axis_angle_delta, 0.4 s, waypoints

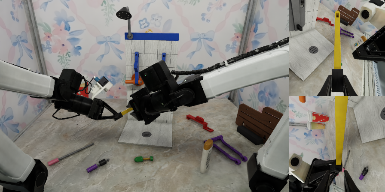R 229 46 197, 65 57 -50, -26 -45 -85, 23. L 243 109 168, 16 -89 -42, -83 -35 44, 18. Camera -317 18 484, 92 -2 -40, -2 -100 1

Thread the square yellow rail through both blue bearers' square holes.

right position: -0.2 -0.9 0.1; rotation: -0.36 -0.12 -0.92 1.3
left rotation: -0.12 0.48 0.87 0.1; gripper: 0.7
